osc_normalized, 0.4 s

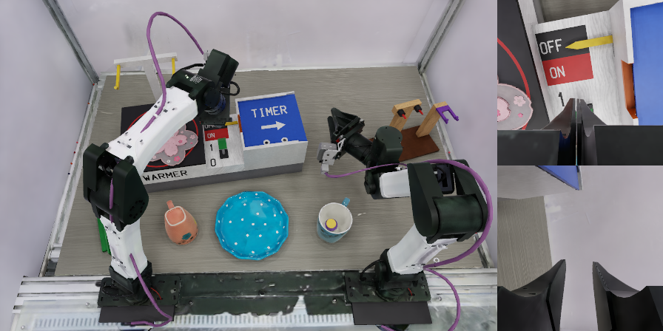R 412 -201 164, 73 69 -5, 16 -10 98, 25. L 397 104 182, 55 -2 -83, -5 -100 -1, 0. Camera -193 7 938, 51 2 -86, -1 -100 -3

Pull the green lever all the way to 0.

[-0.064, 0.014, -0.078, -0.051, -0.035, 0.052, 0.44, -0.001, 0.000, 0.012, -0.004, -0.012, -0.002, 1.00]
